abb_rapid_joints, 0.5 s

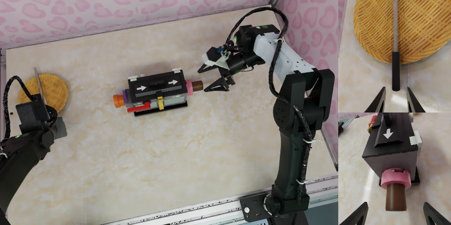R joints -3 141 114 -78 -59 -95, 437 -183 82, -9 87 -49, 98 -1 -19, 78. L joints 2 103 55 -15 -16 0, 396 367 38, 42 31 -85, 17 -95 -26, 29. Camera 156 3 767, 27 -6 -96, -21 -98 0
T_ROB_R: MoveAbsJ [-2.5,141.0,114.3,-78.1,-59.3,-95.1], vmax, fine, tool0;
T_ROB_R: g_MoveTo 77.6;
T_ROB_L: MoveAbsJ [2.4,103.4,55.4,-14.5,-16.4,-0.1], vmax, fine, tool0;
T_ROB_L: g_MoveTo 29.1;

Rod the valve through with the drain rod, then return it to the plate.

T_ROB_R: g_MoveTo 78.0;
T_ROB_L: MoveAbsJ [3.3,106.9,55.8,-9.2,-15.9,0.5], vmax, fine, tool0;
